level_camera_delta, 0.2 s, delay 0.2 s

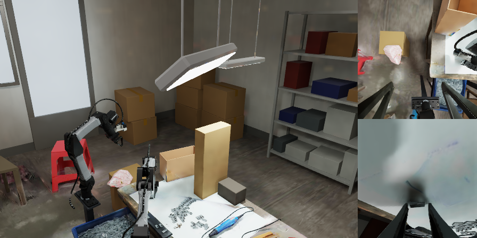R -178 1072 1454, 0 99 -17, 99 2 11, 40. L -417 793 1673, 34 89 30, 65 1 -76, 93. Camera 1089, 0 35 94, 100 0 0

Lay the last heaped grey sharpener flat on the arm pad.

R500502496498500498501 L500500500500500500501
